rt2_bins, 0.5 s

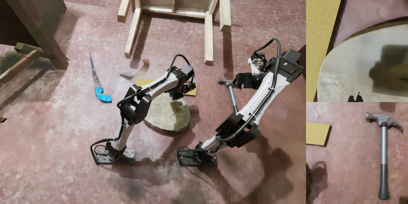R 281 -391 310, 49 1 -87, 1 -100 -1, 92. L 333 -94 104, 19 -7 -98, -95 -27 -17, 1. Camera -162 40 915, 48 -1 -88, 2 -100 2

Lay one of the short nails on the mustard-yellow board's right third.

0 128 128 128 128 128 128 0 167 101 126 102 116 197 255
